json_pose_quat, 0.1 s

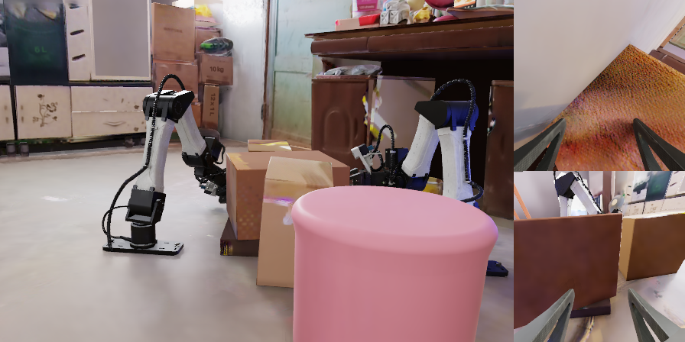R 279 -120 143, 1 100 -7, 100 -1 -5, 73. L 431 199 60, 52 -65 -55, 70 -4 71, 90. Camera -1049 4 439, 98 10 -20, 10 -99 2
{"right": {"position": [0.279, -0.120, 0.143], "rotation": [0.493, -0.534, -0.500, -0.471], "gripper": 0.073}, "left": {"position": [0.431, 0.199, 0.060], "rotation": [0.474, 0.722, 0.503, 0.030], "gripper": 0.090}}

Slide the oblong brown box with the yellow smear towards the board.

{"right": {"position": [0.312, -0.119, 0.130], "rotation": [0.573, -0.569, -0.455, -0.376], "gripper": 0.093}, "left": {"position": [0.432, 0.230, 0.096], "rotation": [0.508, 0.780, 0.330, 0.159]}}
